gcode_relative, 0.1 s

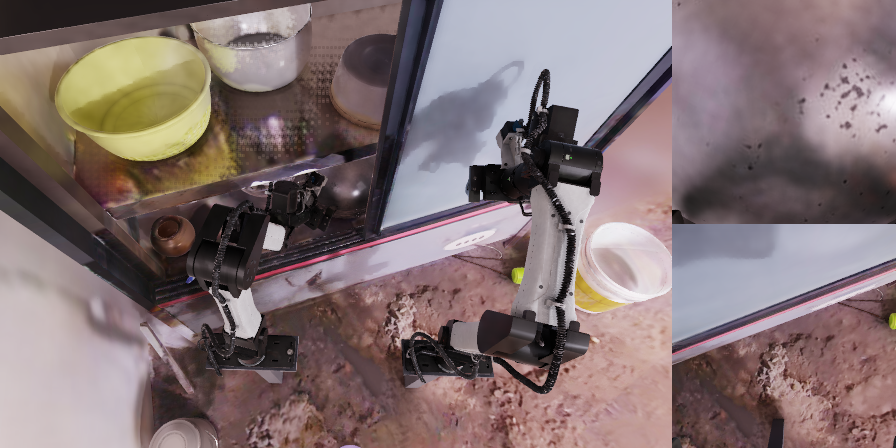R 273 -271 304, 46 1 -89, 0 -100 -1, 94. L 397 88 55, 72 -49 -49, -56 -83 -1, 94. Camera -163 46 909, 50 0 -87, 3 -100 2

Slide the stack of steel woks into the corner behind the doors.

T2 G91 G1 X3.4 Y-2.2 Z-0.5 A-0.1 B0.0 C0.1 S94.0
